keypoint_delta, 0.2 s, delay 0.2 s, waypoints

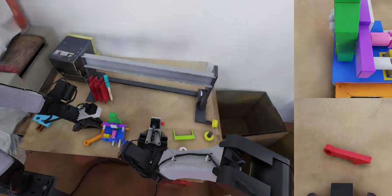R 29 654 298, 14 49 86, 99 0 -16, 51. L -188 653 335, 80 59 -9, -12 1 -99, 15. Camera 673, 0 81 58, 100 0 0

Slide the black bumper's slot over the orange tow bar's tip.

R501500500545500493456500507 L500500499502500515498500487
